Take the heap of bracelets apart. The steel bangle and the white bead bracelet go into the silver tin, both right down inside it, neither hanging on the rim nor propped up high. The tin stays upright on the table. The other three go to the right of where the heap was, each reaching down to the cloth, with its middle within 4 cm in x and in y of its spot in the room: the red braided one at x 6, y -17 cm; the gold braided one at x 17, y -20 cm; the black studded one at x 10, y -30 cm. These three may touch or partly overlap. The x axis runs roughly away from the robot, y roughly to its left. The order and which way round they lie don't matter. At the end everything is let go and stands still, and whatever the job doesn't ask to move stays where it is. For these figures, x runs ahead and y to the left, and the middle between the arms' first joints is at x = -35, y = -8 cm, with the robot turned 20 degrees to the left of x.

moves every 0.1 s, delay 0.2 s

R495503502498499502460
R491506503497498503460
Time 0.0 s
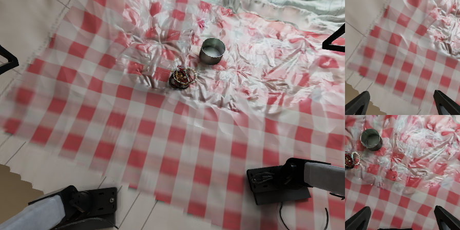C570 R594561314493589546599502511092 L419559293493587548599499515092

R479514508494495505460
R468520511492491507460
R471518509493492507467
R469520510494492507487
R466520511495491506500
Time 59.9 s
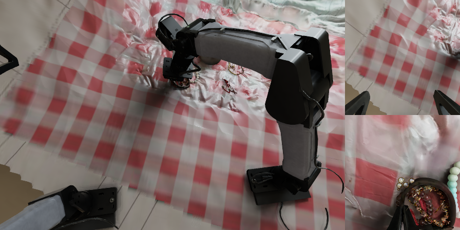C570 R504633335485598515599515500004 L419559294493587548599500515092

R499500500
hold
hold
hold
R500498500
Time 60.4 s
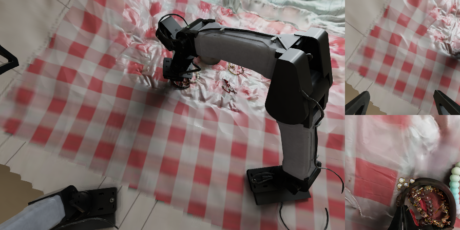C570 R504633335485598515599515500003 L419559294493587548599500515092

R500496501
R500492500501500501497
R500489500502500502497
R501481499503500503497
R501472499504500504497
R501467499505500505497
R501461499506500506497
R501465499506500505497
R501471499505500505497
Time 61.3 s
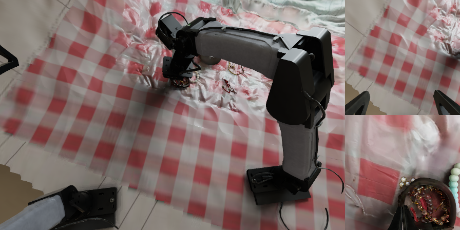C570 R504631335484597517599516501003 L419559294493587548599500515092

R502479499503500503497
R502483498503501503497
R502483499503501503497
R502483499503501503497
R500483500503501503497
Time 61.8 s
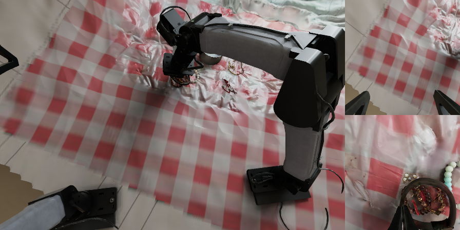C570 R504627335482597519598518502003 L419559294493587548599500515092

R499485502503501503497
R499492502
hold
R501504499
R501504500
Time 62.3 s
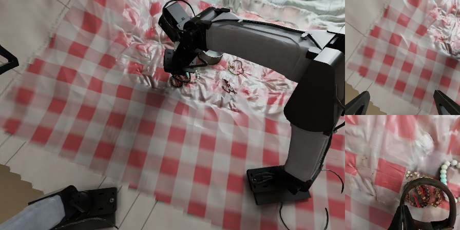C570 R504622335479595522598521502003 L419559294493587548599500515092

R501503500
R500502500
R500502500
R500502500
R500502500
R500502500
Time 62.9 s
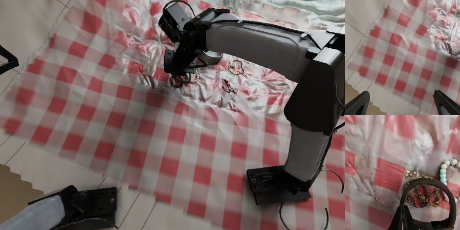C570 R504623335479595522598521502003 L419559294493587548599500515092

R500502500
R507502500
R513502500
R528501500500502499497
R538494501501503501497
R545486506503506502497
R546484509505507503497
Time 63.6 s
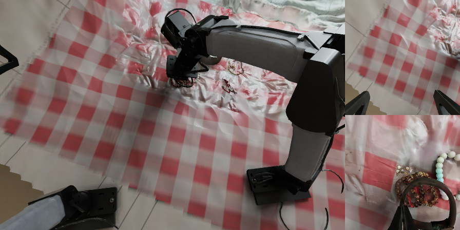C570 R509627332482597519598518500003 L419559294493587548599500515092

R542486509505507503497
R542491506504506503497
R543492506504507502497
R544492505504507502497
R529491506504504502497
